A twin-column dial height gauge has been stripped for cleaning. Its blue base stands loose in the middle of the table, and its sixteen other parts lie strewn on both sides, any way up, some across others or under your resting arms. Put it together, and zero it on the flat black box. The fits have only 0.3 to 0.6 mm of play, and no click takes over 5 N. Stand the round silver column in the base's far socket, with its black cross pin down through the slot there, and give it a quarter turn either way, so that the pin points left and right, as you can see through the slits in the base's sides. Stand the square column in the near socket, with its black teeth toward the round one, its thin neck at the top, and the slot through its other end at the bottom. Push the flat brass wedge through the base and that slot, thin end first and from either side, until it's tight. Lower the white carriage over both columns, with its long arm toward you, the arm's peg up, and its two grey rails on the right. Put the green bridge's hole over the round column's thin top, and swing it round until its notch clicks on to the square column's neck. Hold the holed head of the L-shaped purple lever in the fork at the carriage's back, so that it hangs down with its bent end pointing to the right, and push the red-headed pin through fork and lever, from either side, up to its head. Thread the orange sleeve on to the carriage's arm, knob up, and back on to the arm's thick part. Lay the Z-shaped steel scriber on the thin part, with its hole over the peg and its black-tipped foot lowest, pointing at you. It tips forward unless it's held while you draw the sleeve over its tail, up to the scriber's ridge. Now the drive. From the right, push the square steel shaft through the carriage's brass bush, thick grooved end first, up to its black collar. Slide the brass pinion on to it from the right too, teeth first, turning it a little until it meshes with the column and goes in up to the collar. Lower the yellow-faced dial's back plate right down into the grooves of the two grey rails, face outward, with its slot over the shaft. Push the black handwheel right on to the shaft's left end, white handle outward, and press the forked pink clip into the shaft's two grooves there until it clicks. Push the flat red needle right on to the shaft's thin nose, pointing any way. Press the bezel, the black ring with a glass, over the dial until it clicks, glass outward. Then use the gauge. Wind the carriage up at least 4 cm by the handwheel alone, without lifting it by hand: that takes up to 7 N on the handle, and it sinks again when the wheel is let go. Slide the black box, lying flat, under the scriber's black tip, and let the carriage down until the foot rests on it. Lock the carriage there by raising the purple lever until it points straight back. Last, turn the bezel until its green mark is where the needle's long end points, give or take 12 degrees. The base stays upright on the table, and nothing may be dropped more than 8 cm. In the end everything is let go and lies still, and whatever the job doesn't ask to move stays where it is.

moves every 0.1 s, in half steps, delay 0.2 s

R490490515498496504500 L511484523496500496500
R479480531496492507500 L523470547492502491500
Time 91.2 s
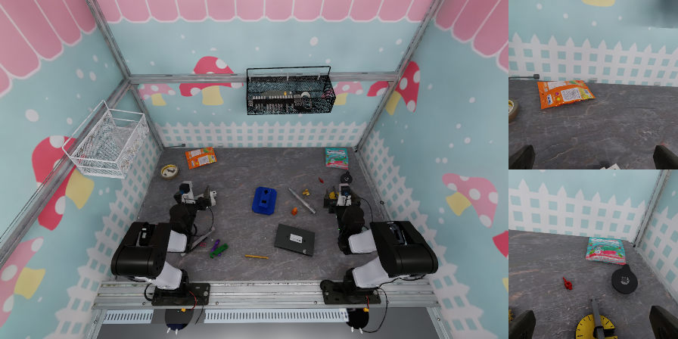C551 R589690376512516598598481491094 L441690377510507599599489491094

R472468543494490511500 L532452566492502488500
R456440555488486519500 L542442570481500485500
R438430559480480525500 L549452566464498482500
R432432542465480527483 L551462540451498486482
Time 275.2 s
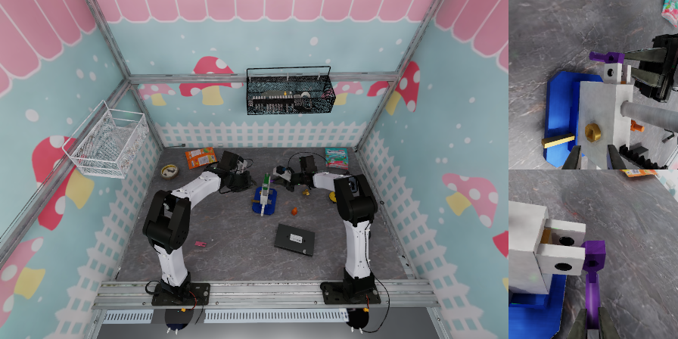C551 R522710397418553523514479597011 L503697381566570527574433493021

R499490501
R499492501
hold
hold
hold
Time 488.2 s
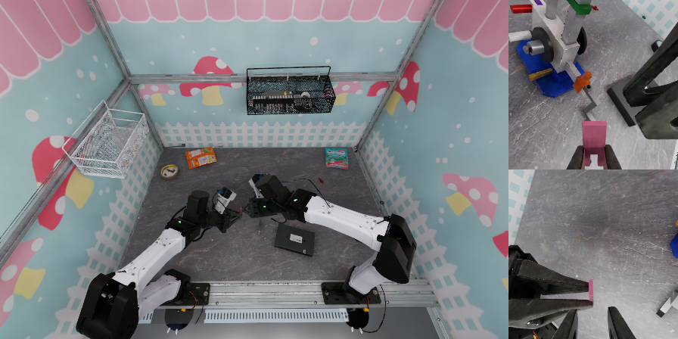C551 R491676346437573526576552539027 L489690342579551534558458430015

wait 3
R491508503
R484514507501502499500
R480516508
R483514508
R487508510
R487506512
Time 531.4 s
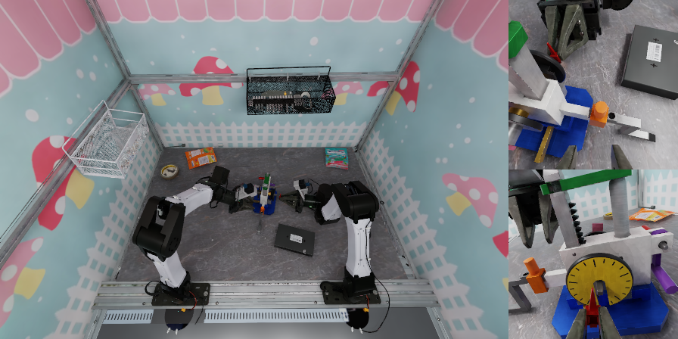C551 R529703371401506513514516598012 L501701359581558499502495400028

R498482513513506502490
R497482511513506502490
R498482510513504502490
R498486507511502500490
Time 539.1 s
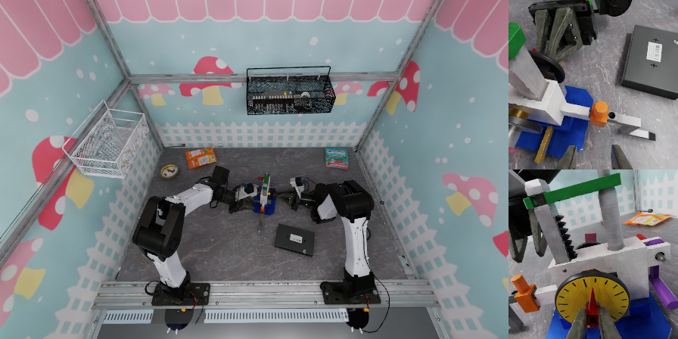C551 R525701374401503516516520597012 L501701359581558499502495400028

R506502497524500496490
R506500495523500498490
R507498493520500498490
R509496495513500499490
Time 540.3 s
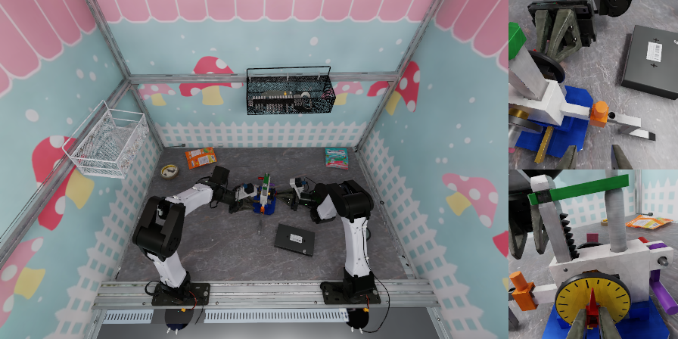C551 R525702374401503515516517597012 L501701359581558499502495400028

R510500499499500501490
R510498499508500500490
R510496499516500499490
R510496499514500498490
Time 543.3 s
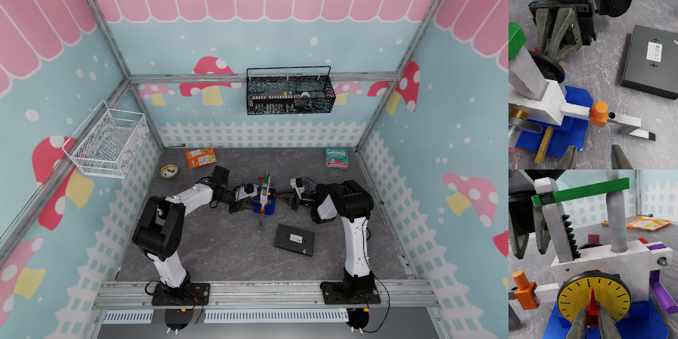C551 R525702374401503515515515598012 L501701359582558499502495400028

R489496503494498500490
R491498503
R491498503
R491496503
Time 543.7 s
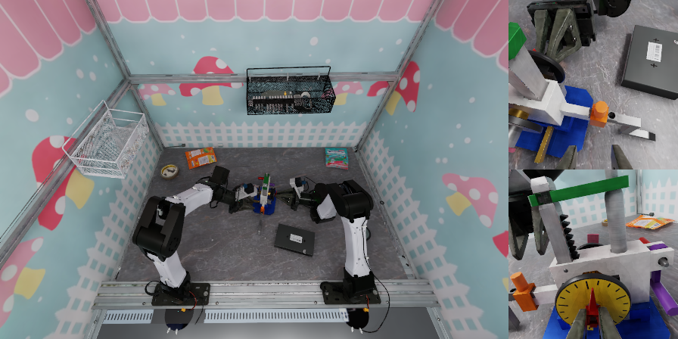C551 R525702374401503515515515598012 L501701359582558499502495400028

R491496503
R494496503
R497496503
R497496503
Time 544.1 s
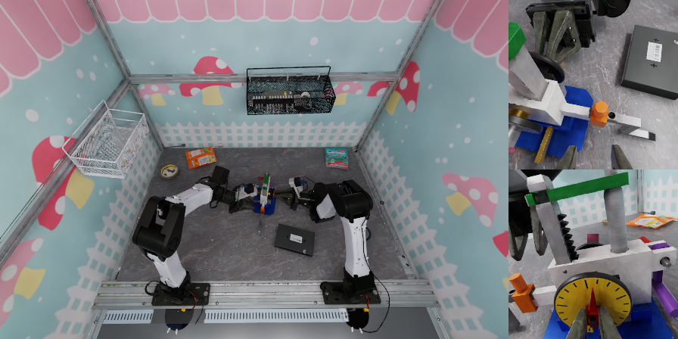C551 R524702374401503514514516598012 L501701359582558499502495400028

R497496503
R499496501
R499496501
R499496501
R499496501
R499496501
R499496501
R499496501
R499498501500500500514
R499498501500500500507
R527486502500502500505
R558474500
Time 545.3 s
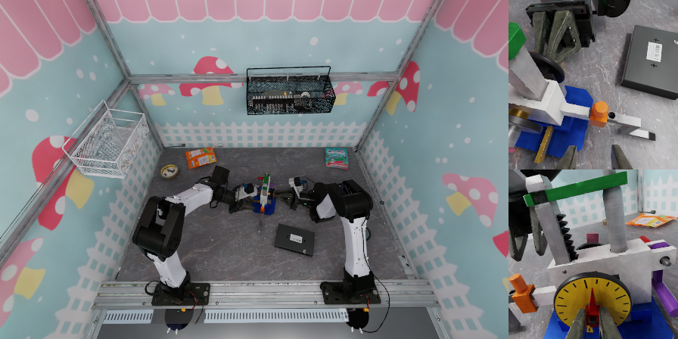C551 R524702375401504514514518597021 L501701359582558499502495400028

R560472496
R567436498
R562404493
R568380493503500500500
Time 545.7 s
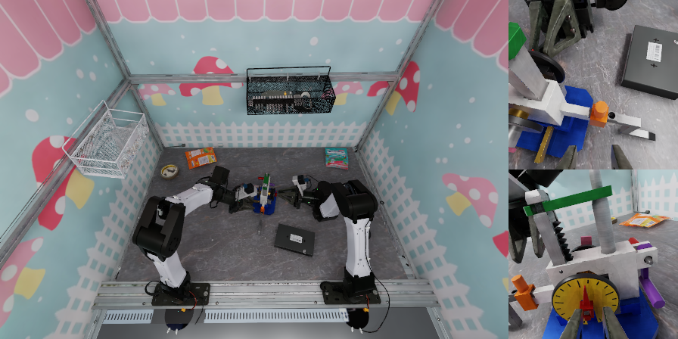C551 R530698377402504517517519597018 L501701359582558499502495400028

R576372496501506499500
R577414512493520493509
R577454526486530488509
R553494524486526491505
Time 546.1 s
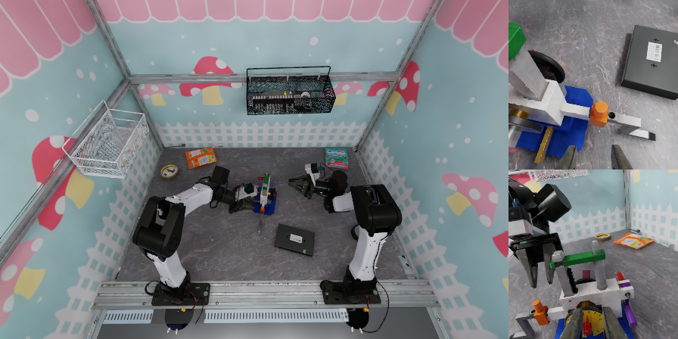C551 R540676378402502522522513597021 L501701359582558499502495400028

R553518535488532487510
R555526544491538481510
R568528549494544473514
R575524550498546469508
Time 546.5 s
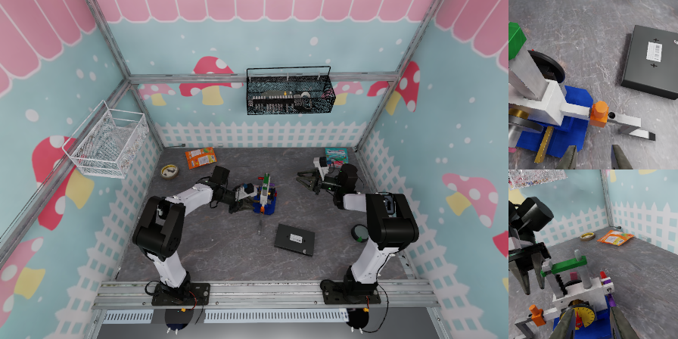C551 R546676382407511534536522591036 L501701359582558499502495400028

R578536545498544463512
R577550537495540460508
R578558528491536456513
R580556521491534453509
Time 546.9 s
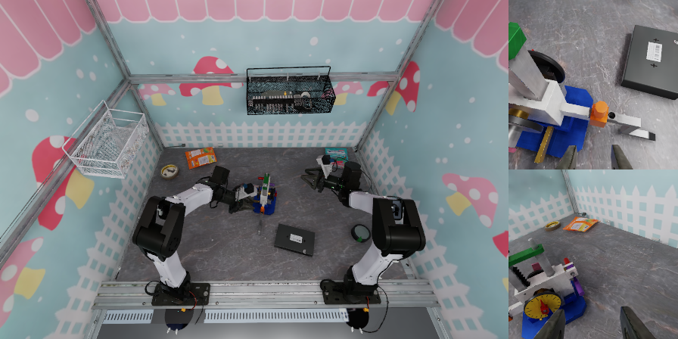C551 R555681389419526553558518579051 L501701359582558499502495400028

R582554508491530450512
R583552501490526449508
R585552491487520449512
R584550484486516447508
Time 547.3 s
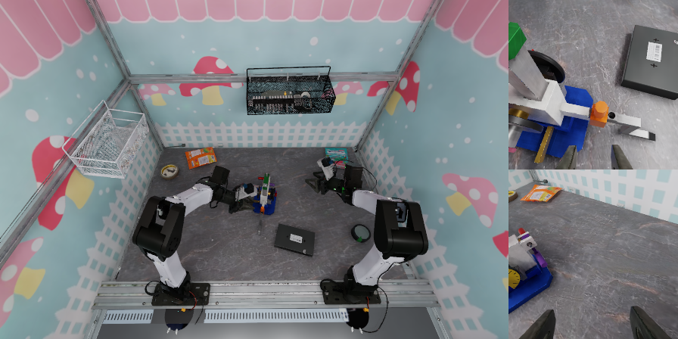C551 R563691391437548561573510568066 L501701359582558499502495400028

R583546474483512447512
R582544464480508447508
R580538457479504448512
R581536451479502448508
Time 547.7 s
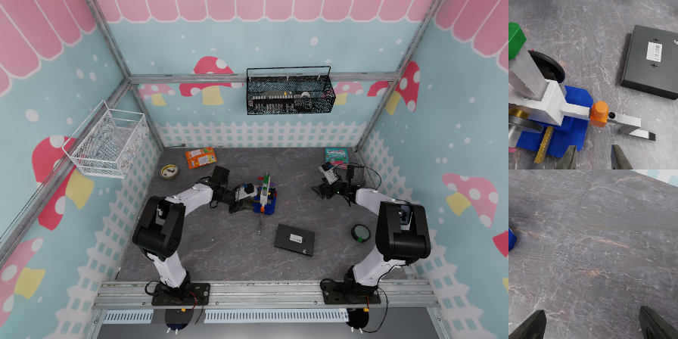C551 R573701388456569558579499562081 L501701359582558499502495400028

R578532443476498451509
R577528438473496451505
R577522433472492453500
R573518428470490454500
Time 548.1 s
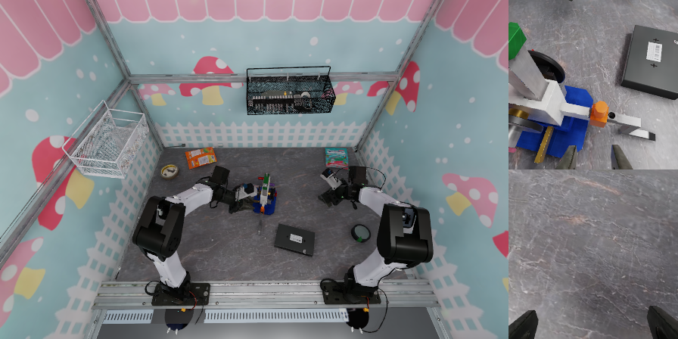C551 R582708380474585547577489562092 L501701359582558499502495400028

R570514423467486457500
R567510420467484459500
R564504420466482464500
R562500417464482465500
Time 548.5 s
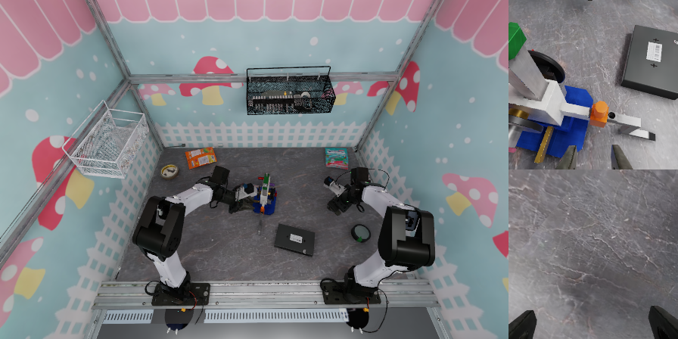C551 R591712369492595530571484569092 L501701359582558499502495400028

R557496418464480468500
R556494417463480469500
R553490414463478472500
R550488417462480475500
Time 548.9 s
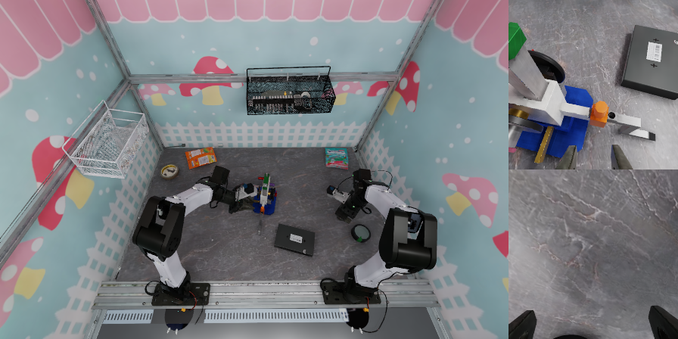C551 R599712358507599513562485577092 L501701359582558499502495400028

R537488437472484482500
R533488444475484485500
R530490450476486489500
R528490451478486491500
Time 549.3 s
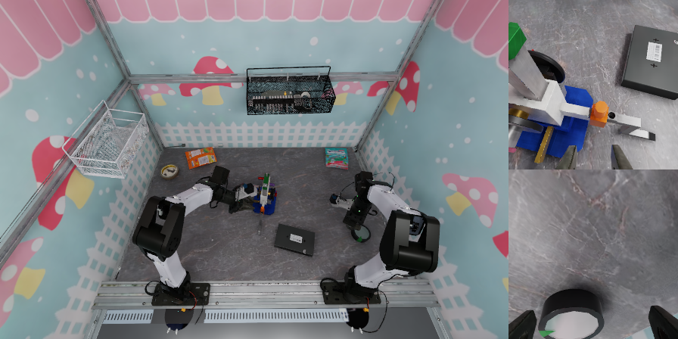C551 R604712348518598499554491584092 L501701359582558499502495400028

R525492460482490492500
R521498467486492494500
R518504472489494497500
R516510474490494498500
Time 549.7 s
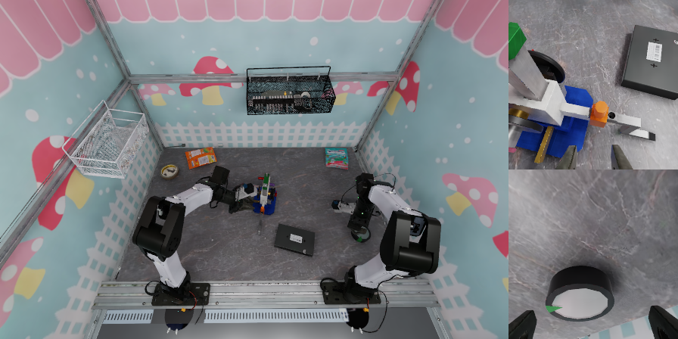C551 R607711343523597492549496587092 L501701359582558499502495400028

R515514472489496500500
R512518469489496500500
R512520469487496501500
R509520472490496501500
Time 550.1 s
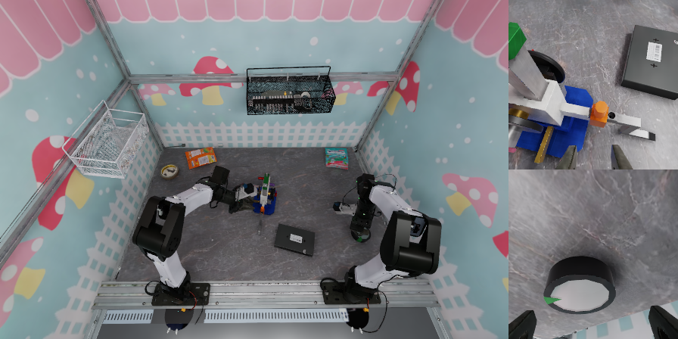C551 R609711341526596490547497588092 L501701359582558499502495400028

R508516479491498503500
R505514482494498503500
R505512485
R503512486496500504500
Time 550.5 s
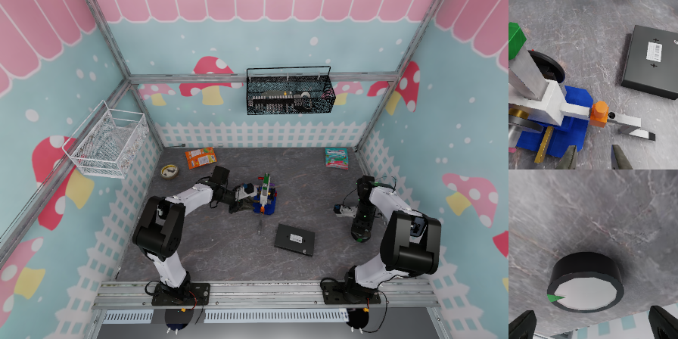C551 R610712339527596488546498589092 L501701359582558499502495400028

R503512486
R502510490
R500508494
R499504499
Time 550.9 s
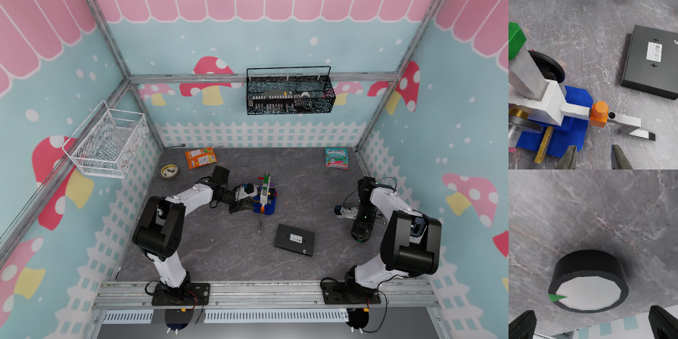C551 R610713338526595486546500589092 L501701359582558499502495400028

hold
hold
hold
R499514499
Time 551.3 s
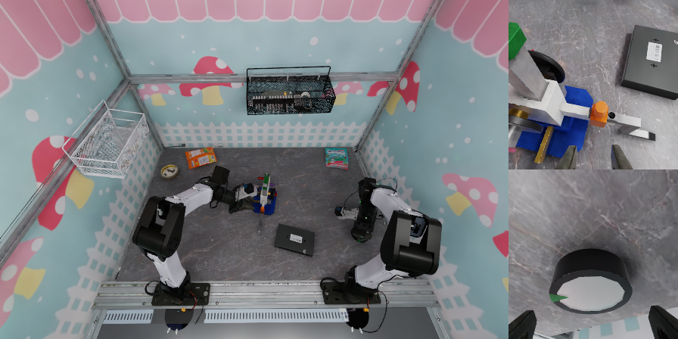C551 R611713338526596486546500589092 L501701359582558499502495400028

R500524497
R503530497499502501500
R503526500
R503524503
R503524503
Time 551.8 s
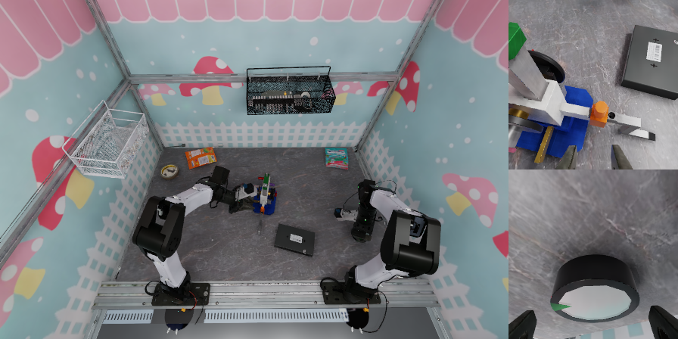C551 R611716337526596486546501589092 L501701359582558499502495400028

R503524500
R504524499
R503520500
R501514501
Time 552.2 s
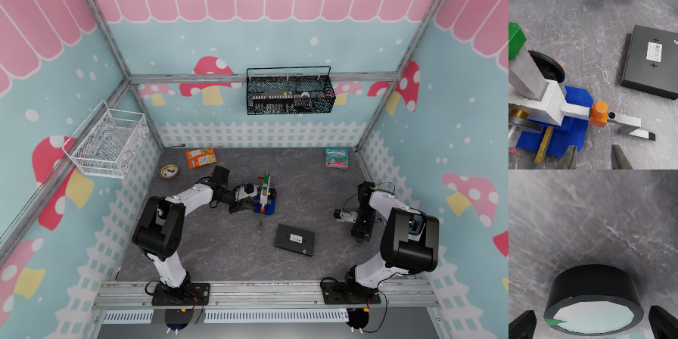C551 R611719337526596486547501589092 L501701359582558499502495400028

R501510501
R500506500
R499506499
R499506499
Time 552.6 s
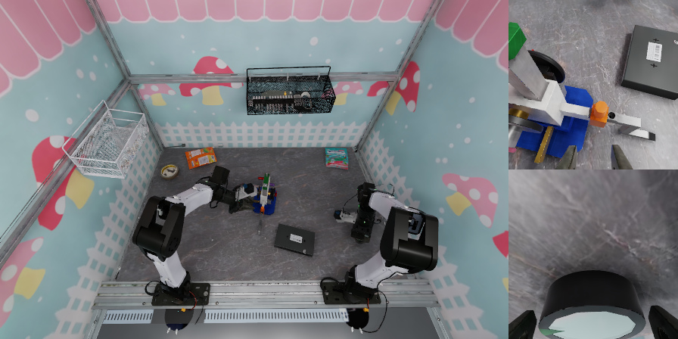C551 R612720337526596487546500589092 L501701359582558499502495400028

R500506497
R499506499
hold
hold
R500500500500502500467
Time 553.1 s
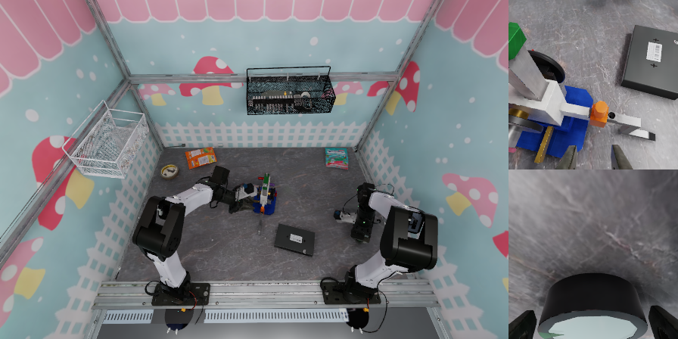C551 R612721337525596486546501589092 L501701359582558499502495400028

R500500500500502500467
R500500500500502500481
R500500500500502500488
R500500500500502500488
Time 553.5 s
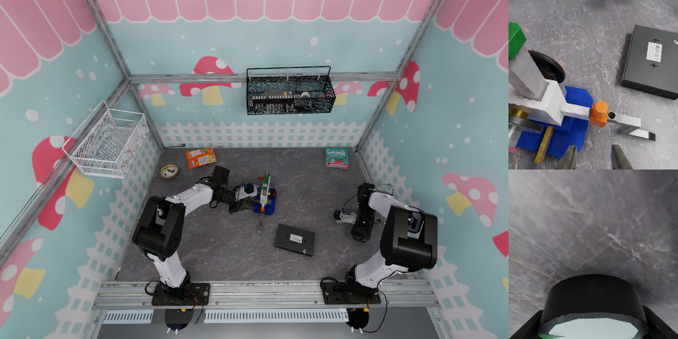C551 R612721337525596486546501589073 L501701359582558499502495400028

R500500500500500500488
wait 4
R500474500
R500448500
R491440525513500505490
R480436552528498509490
R468450574539496515490
R461462587545496518490
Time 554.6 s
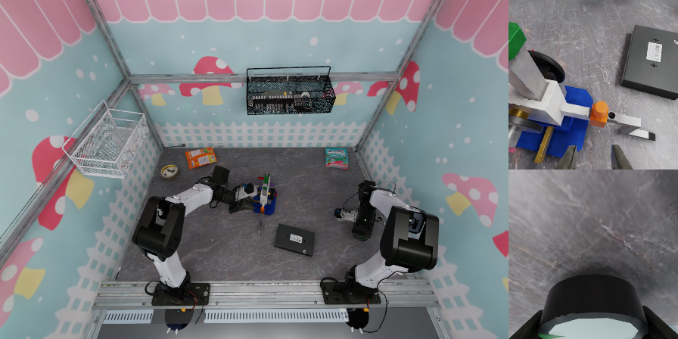C551 R611716339523597488547499588073 L501701359582558499502495400028

R468472574538496514490
R465470585543494514490
R462464597548492515490
R465464588545494513490
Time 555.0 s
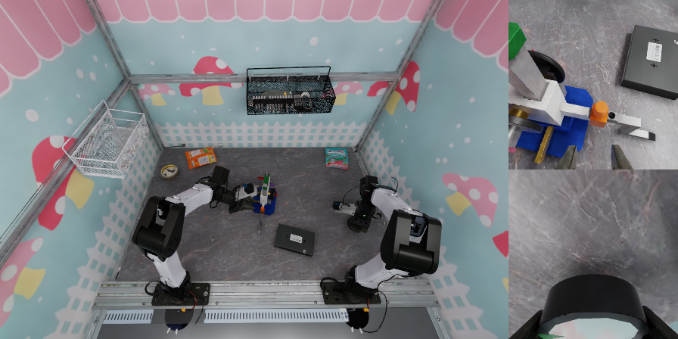C551 R607715346516599500546492588073 L501701359582558499502495400028

R459458594548492515490
R453454599550490518490
R459456588545492515490
R454452591548490518490
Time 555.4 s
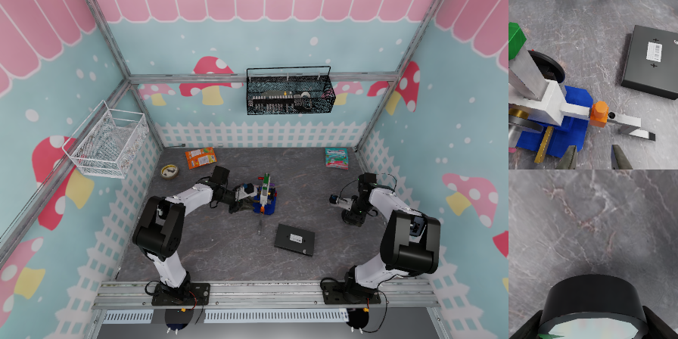C551 R602714356507598517545482587073 L501701359582558499502495400028

R446448595550488521490
R452452584545488518490
R442450585546486520490
R437450585546484522490
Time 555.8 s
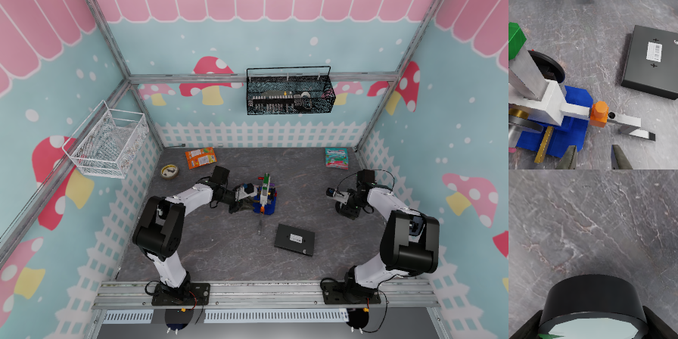C551 R596711366497594533544472585073 L501701359582558499502495400028

R443454573540486520490
R436454572542482524490
R427456572543480525490
R436462560538482522490
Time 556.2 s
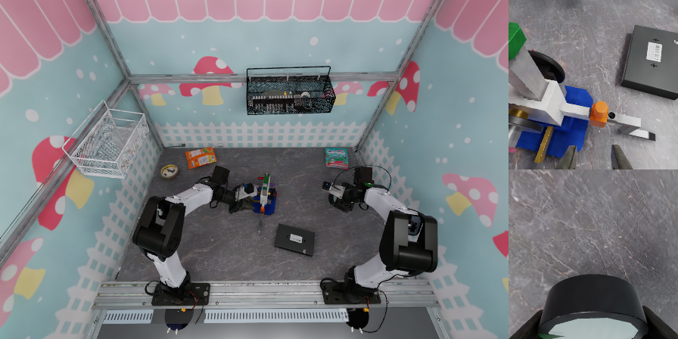C551 R589707375487588546541463583073 L501701359582558499502495400028

R426460562538480525490
R419458563539478529490
R431460555535480525490
R421460550535476528490
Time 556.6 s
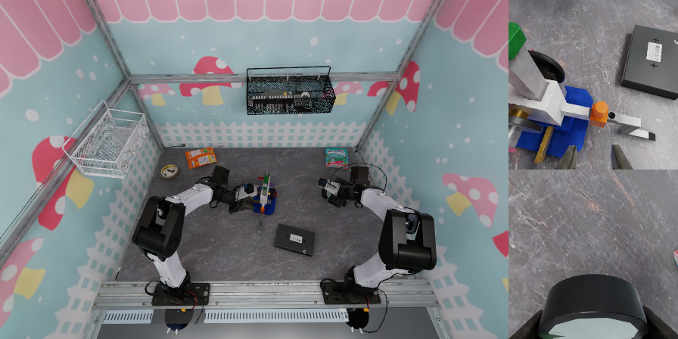C551 R580705381474579555539457581073 L501701359582558499502495400028

R414454549537474531490
R425458540533478526490
R416458533532474528490
R409456529535470531490
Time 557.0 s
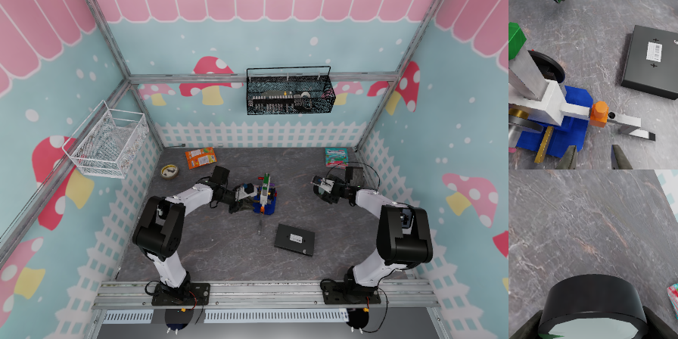C551 R570704385459570559537453580073 L501701359582558499502495400028

R424460525530474526490
R416464516529470528490
R411462510529468531490
R422462508528472526490
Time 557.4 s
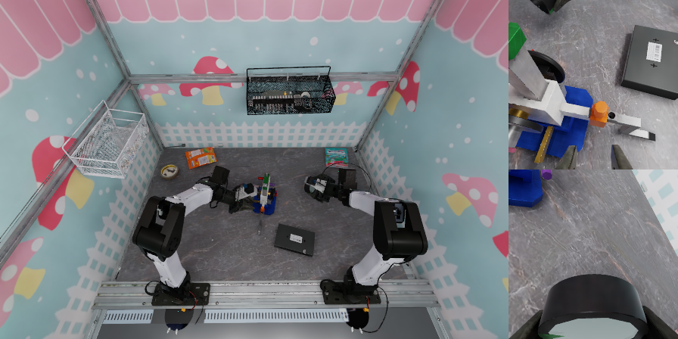C551 R561703386446560559534451581073 L501701359582558499502495400028

R415468495525468529490
R413468489525466532490
R425468491523470528490
R420474479520466527490
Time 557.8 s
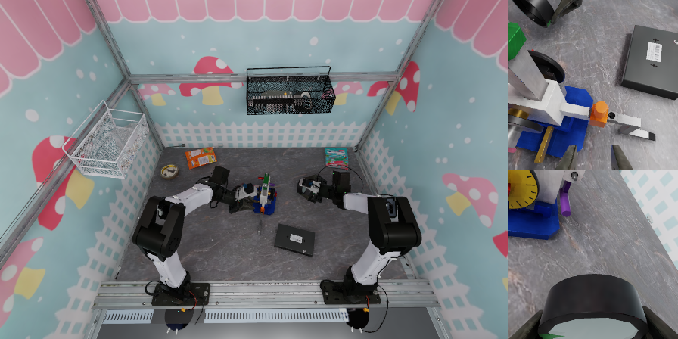C551 R552703385434551555530451582073 L501701359582558499502495400028

R420472471520466527490
R427472473521468525490
R433478467516468523490
R444476470518472522490
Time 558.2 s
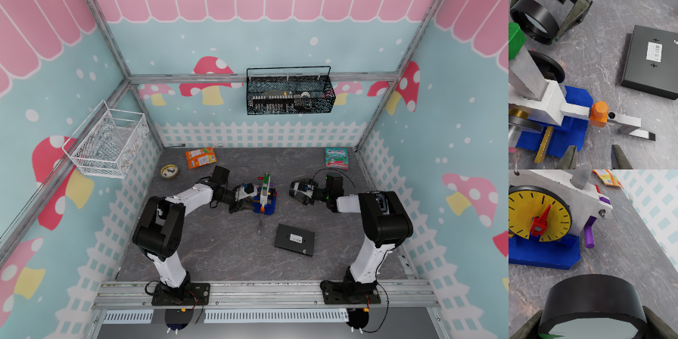C551 R541705380420540545523452585073 L501701359582558499502495400028

R450476470516474520490
R454478472514476517490
R460476478514480515490
R465474483514484512490
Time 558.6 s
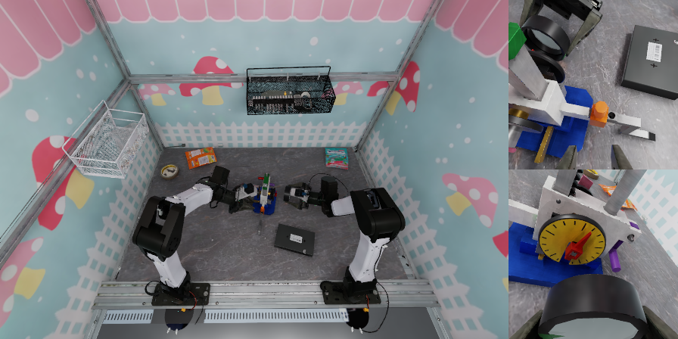C551 R535707375413533536518453586073 L501701359582558499502495400028

R468476489512488510490
R469478491511490509490
R469480493511490509490
R471480492510490507490
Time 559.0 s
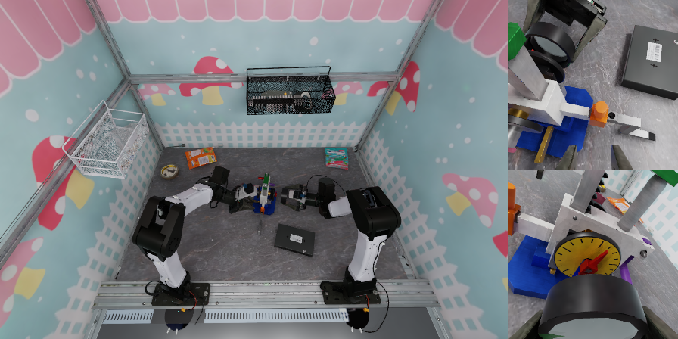C551 R532706373410530533515452586073 L501701359582558499502495400028

R471480492510492507490
R476478495510492507490
R482478498511494506490
R486478500510496505490
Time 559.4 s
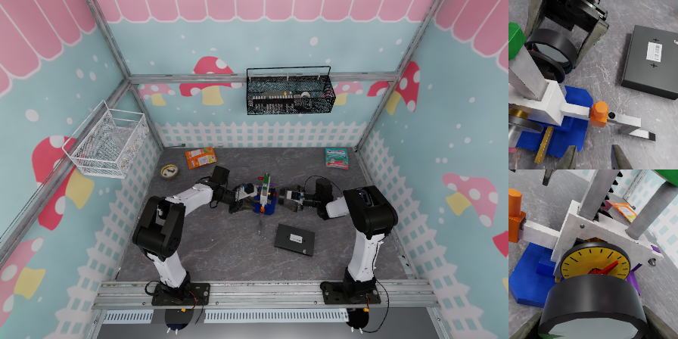C551 R529706372409528530514452587073 L501701359582558499502495400028

R487478501510496505490
R487478501510496505490
R489478500510496505490
R489480500510496505490
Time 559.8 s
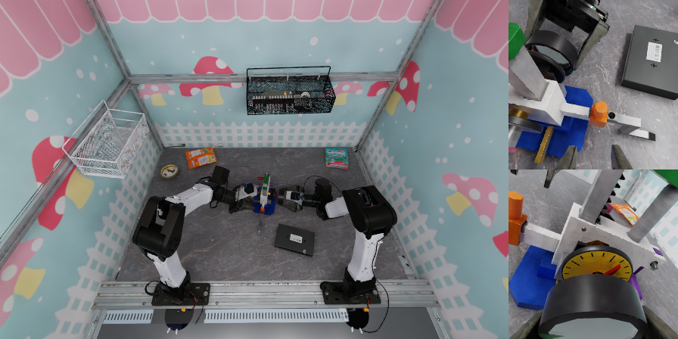C551 R529706372409528530514452587073 L501701359582558499502495400028

R492484500508496503490
R496488501506498503490
R499494501
R500496500
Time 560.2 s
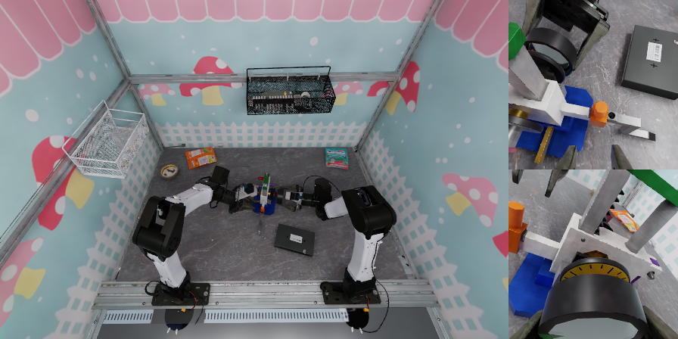C551 R528704372408525530513449585073 L501701359582558499502495400028

hold
hold
hold
R496502501
